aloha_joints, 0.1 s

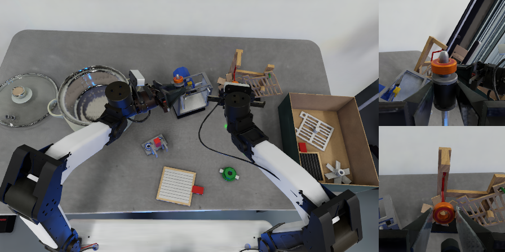R joints 27 89 59 7 31 11, 458 -190 204, 92 -14 -36, -14 -99 1, 27. L joints -25 105 65 41 39 -27, 428 -16 234, 44 -90 -1, -79 -40 48, 27. Camera 15 -4 852, 42 -6 -90, -1 -100 6
[-0.428, 1.839, 1.128, 0.715, 0.680, -0.470, 0.31, 0.463, 1.545, 1.036, 0.125, 0.544, 0.191, 0.31]

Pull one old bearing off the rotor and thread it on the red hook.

[-0.433, 1.831, 1.123, 0.716, 0.677, -0.037, 0.00, 0.455, 1.556, 1.040, 0.144, 0.530, 0.189, 0.00]
